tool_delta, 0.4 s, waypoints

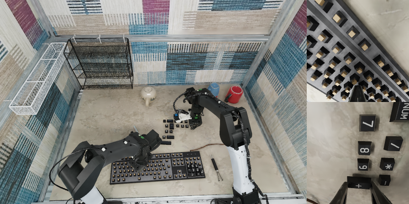R 210 874 531, 0 100 -7, 5 7 100, 35. L -72 870 297, -1 100 -3, 66 3 75, 0. Camera 899, -1 78 63, 100 2 0

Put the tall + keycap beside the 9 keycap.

R499500506501500498465 L499506516497500501500
